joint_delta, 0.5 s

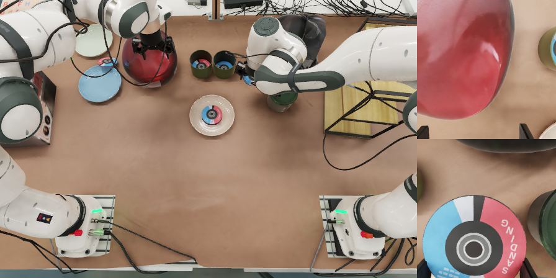R joints 16 25 24 -109 -24 134 77, 517 -143 139, 11 -5 -99, -38 -92 1, 88. L joints -15 22 -13 -99 8 119 -34, 580 239 217, 1 4 -100, 4 -100 -4, 88. Camera -37 23 1038, 32 1 -95, 0 -100 -2

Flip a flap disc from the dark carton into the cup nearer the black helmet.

R612644460725441420572482 L564356507303437570587501
